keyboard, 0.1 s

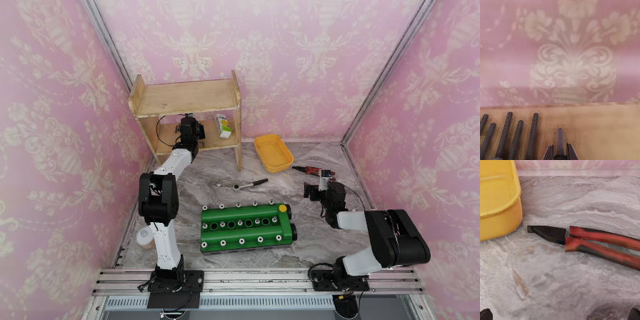R 353 797 503, -3 44 90, 100 2 3, 95. L -221 632 730, -12 29 95, 99 -2 14, 10. Camera 885, 0 77 63, 100 0 0

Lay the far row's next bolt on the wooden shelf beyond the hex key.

L> x10
